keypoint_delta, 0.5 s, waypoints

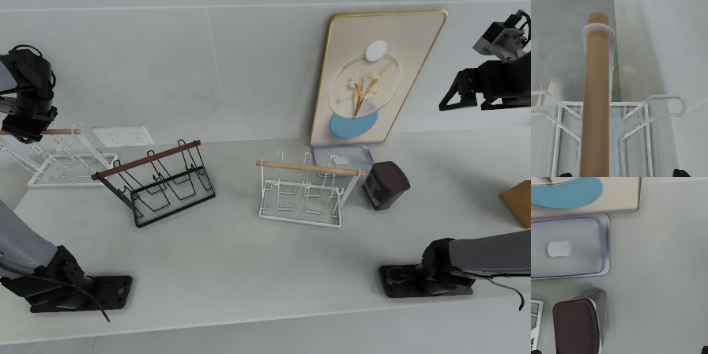R 421 262 383, -3 89 46, 100 2 3, 91. L -661 405 454, -72 69 5, -2 -10 99, 59. Camera 568, 0 81 59, 100 0 0

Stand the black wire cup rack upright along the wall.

R500500500495500500504500500 L538424474525508531499509524
